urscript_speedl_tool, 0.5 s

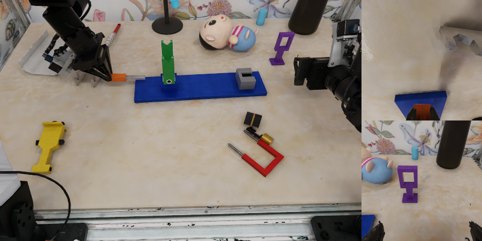R 332 379 498, -1 26 96, 100 -3 2, 93. L -191 420 496, 33 94 5, -2 -4 100, 14. Camera 481, 0 77 63, 100 1 0

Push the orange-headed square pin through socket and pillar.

speedl(in_tool([0.000, 0.000, 0.000, 0.00, 0.00, 0.00]), a=5) # right
rq_move(0) # right
speedl(in_tool([-0.014, 0.001, 0.023, -0.01, -0.01, -0.03]), a=5) # left
rq_move(255) # left
